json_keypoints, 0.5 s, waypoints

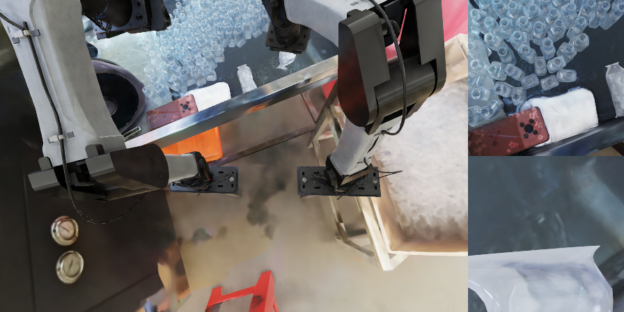R 367 -65 100, 32 -12 -94, -28 -96 3, 37. L 279 234 321, 47 -2 -88, 1 -100 2, 92. Camera -74 -16 669, 21 17 -96, 3 -99 -17
{"right": {"points": [328.1, -50.7, 212.5, 374.7, -38.0, 99.0, 358.4, -92.9, 100.6]}, "left": {"points": [221.6, 235.4, 426.5, 279.4, 177.5, 322.3, 277.9, 289.6, 319.6]}}

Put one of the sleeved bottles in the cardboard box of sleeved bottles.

{"right": {"points": [236.1, -238.8, 220.1, 273.3, -216.7, 106.0, 274.2, -261.6, 106.4]}, "left": {"points": [221.7, 235.4, 426.6, 279.5, 177.5, 322.4, 278.0, 289.6, 319.7]}}
